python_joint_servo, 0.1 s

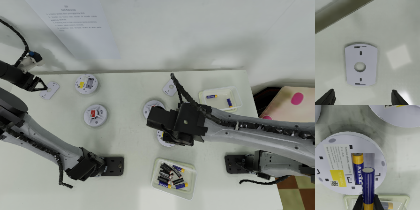R joints 70 103 78 -64 -4 81, 100 2 76, -7 2 -100, -19 -98 0, 13. L joints 43 127 111 -72 8 70, 339 591 76, 12 -7 -99, -46 -89 1, 71. Camera 43 73 624, 33 -1 -94, -2 -100 0
right.servo_j([1.224, 1.806, 1.353, -1.123, -0.066, 1.416])
right.gripper.move(0.013)
left.servo_j([0.746, 2.219, 1.946, -1.260, 0.134, 1.218])
left.gripper.move(0.071)

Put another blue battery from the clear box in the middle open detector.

right.servo_j([1.213, 1.811, 1.325, -1.093, -0.072, 1.411])
right.gripper.move(0.008)
left.gripper.move(0.072)
